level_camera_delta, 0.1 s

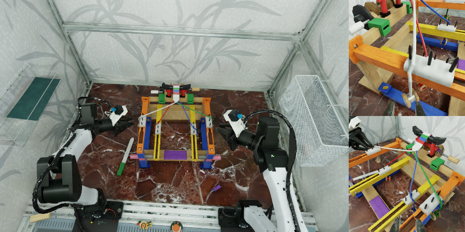R 178 670 410, -68 37 63, 68 0 73, 16. L -195 784 516, 84 36 42, 43 6 -90, 21. Camera 967, 0 82 57, 100 0 0

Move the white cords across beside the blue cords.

R500500500500500500499 L502513495494500499501
